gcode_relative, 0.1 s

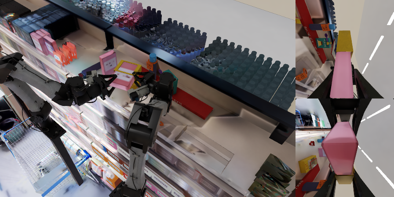R 367 13 281, -5 100 0, 1 0 100, 36. L 291 67 282, 98 -19 0, 0 0 100, 45. Camera -190 -532 1023, 50 42 -75, 64 -77 0

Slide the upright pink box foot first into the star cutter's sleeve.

T1 G91 G1 X0.0 Y0.0 Z0.0 A0.0 B0.0 C0.0 S0.0
T2 G91 G1 X0.0 Y0.0 Z0.0 A0.0 B0.0 C0.0 S45.0
